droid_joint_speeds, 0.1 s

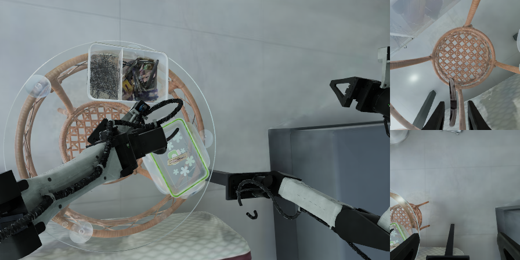R joints -13 77 99 -84 -6 -11, 274 -445 413, 47 0 -88, 0 -100 0, 94. L joints -70 110 68 -37 -7 -33, 151 53 118, 18 -14 -97, -58 -81 1, 28. Camera 142 202 898, 3 -44 -90, 1 -90 44

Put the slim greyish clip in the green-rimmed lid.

[0.00, 0.00, 0.00, 0.00, 0.00, 0.00, 0.00, 0.00, -0.01, -0.02, 0.02, 0.00, 0.00, 0.69]
